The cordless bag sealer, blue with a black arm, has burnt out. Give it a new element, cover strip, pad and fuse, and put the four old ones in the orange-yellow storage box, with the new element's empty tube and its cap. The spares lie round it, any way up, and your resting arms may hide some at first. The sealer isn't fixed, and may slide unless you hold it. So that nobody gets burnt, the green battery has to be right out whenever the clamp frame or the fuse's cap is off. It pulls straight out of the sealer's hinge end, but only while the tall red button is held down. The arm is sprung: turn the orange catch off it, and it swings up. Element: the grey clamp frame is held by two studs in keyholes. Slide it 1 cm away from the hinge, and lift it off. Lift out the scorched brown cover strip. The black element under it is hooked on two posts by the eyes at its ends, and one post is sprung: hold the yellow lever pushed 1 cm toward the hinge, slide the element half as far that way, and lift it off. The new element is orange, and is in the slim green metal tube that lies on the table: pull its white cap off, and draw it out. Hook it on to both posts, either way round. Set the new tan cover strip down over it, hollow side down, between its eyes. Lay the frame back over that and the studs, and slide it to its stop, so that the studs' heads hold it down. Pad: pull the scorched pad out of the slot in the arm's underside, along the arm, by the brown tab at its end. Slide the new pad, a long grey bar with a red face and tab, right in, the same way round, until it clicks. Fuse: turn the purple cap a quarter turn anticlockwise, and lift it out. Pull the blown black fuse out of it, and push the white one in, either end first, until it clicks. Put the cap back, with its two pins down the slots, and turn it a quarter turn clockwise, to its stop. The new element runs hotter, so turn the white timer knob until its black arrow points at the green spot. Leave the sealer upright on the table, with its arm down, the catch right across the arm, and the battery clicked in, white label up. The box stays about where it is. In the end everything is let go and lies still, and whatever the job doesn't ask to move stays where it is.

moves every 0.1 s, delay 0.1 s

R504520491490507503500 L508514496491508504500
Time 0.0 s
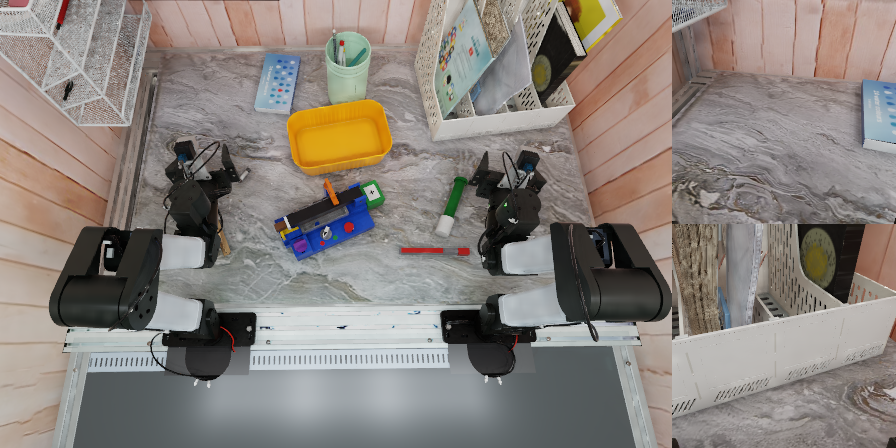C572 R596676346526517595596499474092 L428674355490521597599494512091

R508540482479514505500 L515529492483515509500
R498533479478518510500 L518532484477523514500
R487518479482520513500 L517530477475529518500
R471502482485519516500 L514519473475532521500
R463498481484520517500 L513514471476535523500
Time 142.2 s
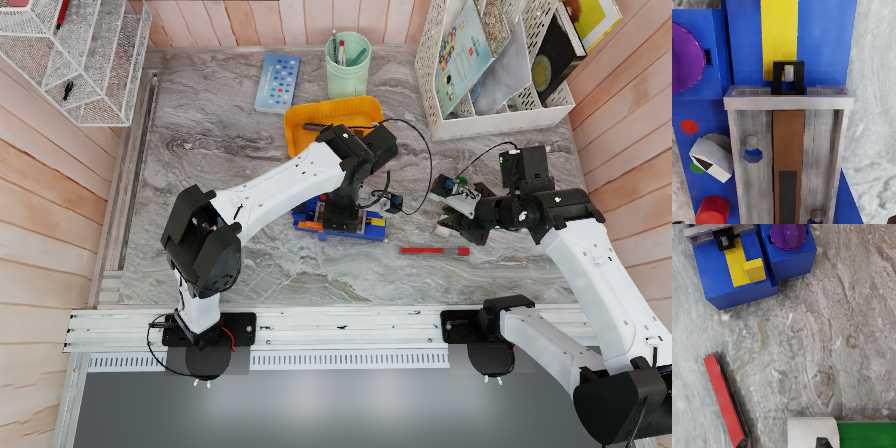C572 R556670311450584522541500591029 L505683315495600495490494401085

R498500497
R499500498 L500501498
L500501498
L500501497
L500501497
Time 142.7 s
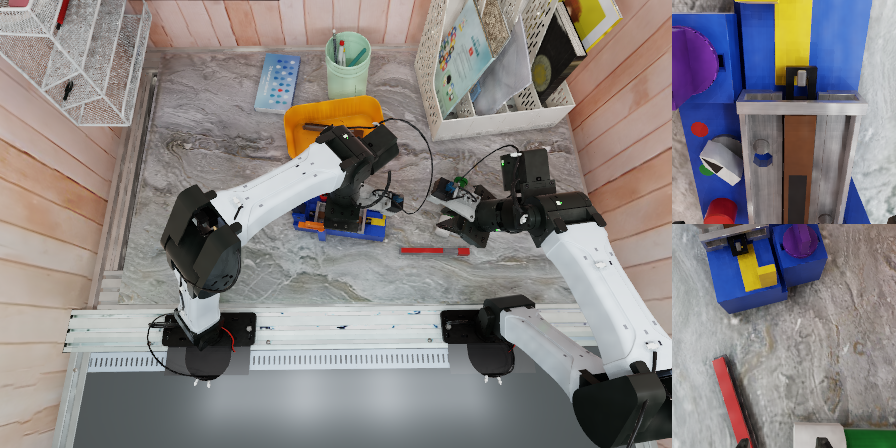C572 R555670310447582521538501592029 L505683316495600496490496401085

L499500498
hold
hold
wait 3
L501509500
L502515499
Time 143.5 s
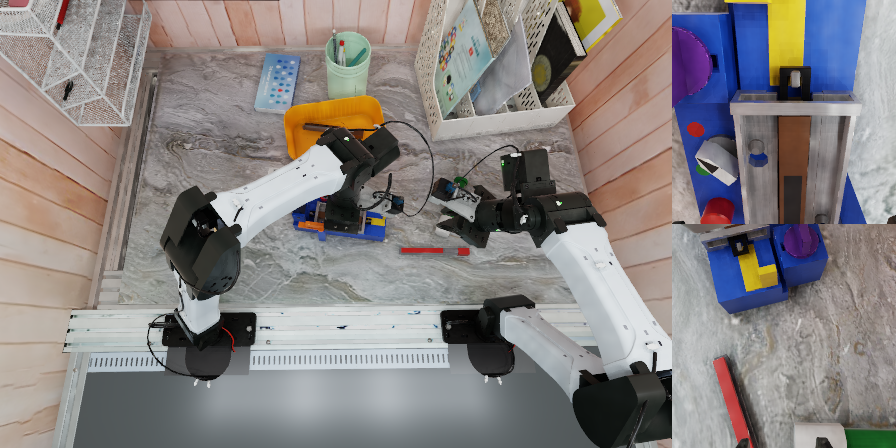C572 R555670310447582521538501592029 L505683315495600497490496401085

L503515499
L504514500
L504513500
L503512499
L503511499
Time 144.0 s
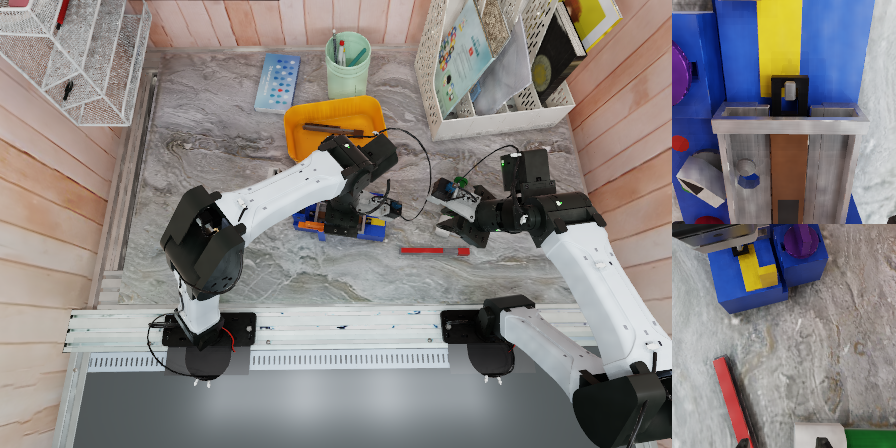C572 R555670310447582521538501592029 L504688315494600496490496401085

L504510500
L503508500500501500495
L502506500500501500495
L502505500500501500490
L502505500500501501492
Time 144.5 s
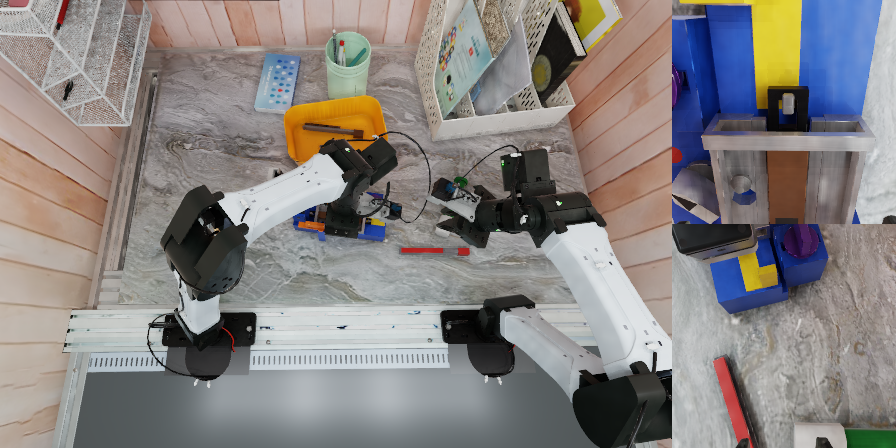C572 R555670310447582521538501592029 L505690315495600497490496401076

L502504500500501501495
L502503500
L501503500
L501503501
L501503501499500500495
L501503501499500500495
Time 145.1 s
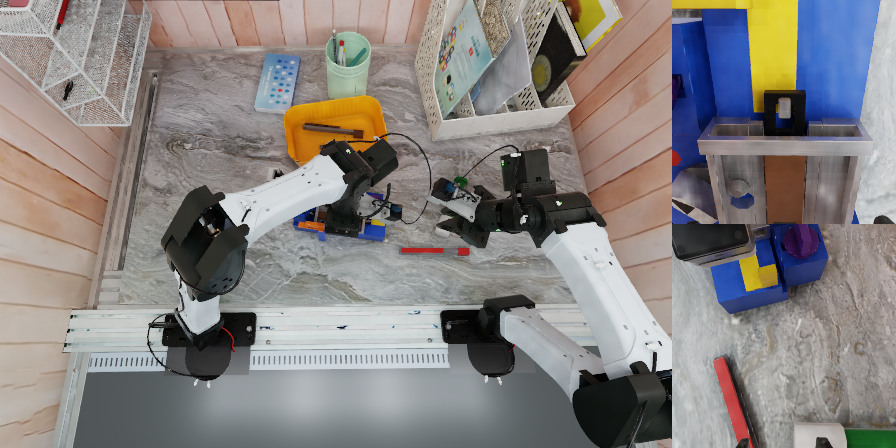C572 R555670310447582521538501592029 L505690314495600497490497401072

L501503501499500500490
L501503501499500500490
L501501501500500500490
L501500501500500500490
L500499500499500500490
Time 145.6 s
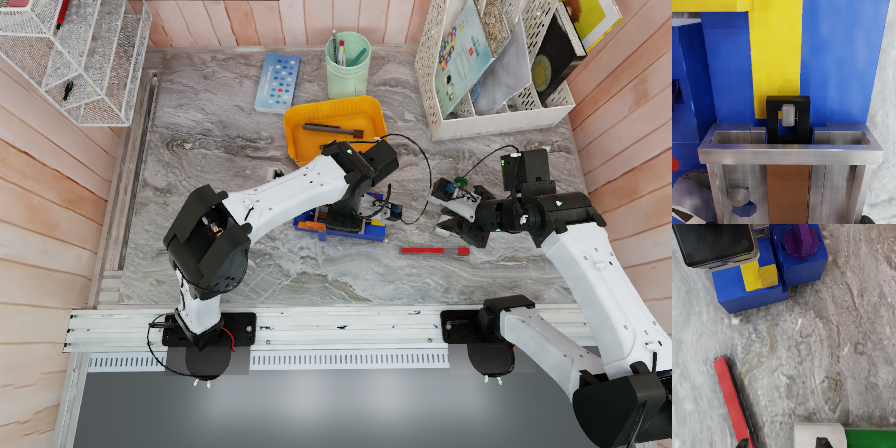C572 R555670310447582521538501592029 L505691315495600497490497401058

L500499499499500500490
L500499499499500500495
L500499498499500500495
L501499498499500500495
L503499498499500500505
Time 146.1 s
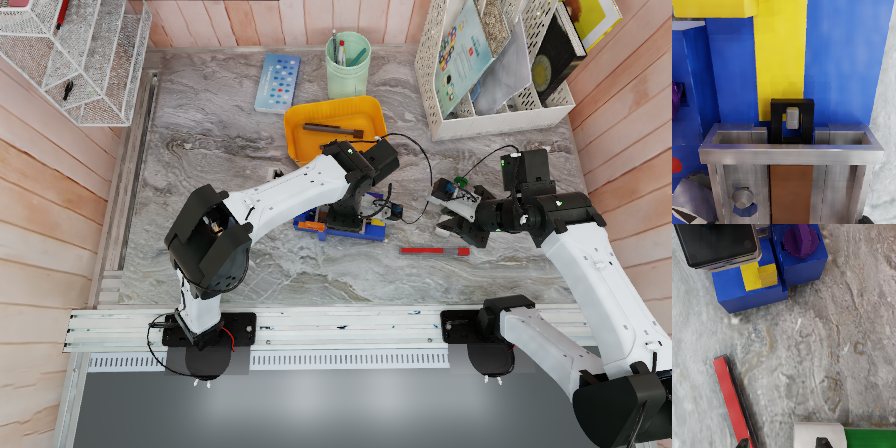C572 R555670310448582521538501592029 L506691315494600497490497401058

L504500498
L505500498
L506500498
L507500498
L505500498
